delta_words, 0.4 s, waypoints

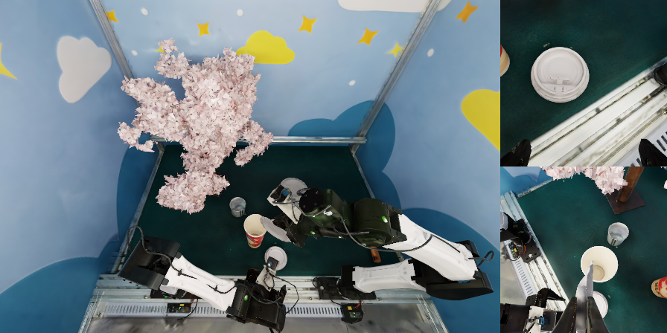R 84 539 245, -63 69 35, 54 7 84, 9. L 83 805 146, 47 71 52, 83 -16 -53, 91. Camera 888, 1 77 64, 100 -1 0

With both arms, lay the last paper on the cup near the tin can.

R left 50 down 6 near 9 tipaway 1 cw 5 tipright 1 close 4 L left 14 down 12 away 1 tipaway 3 cw 4 tipleft 5 open 1
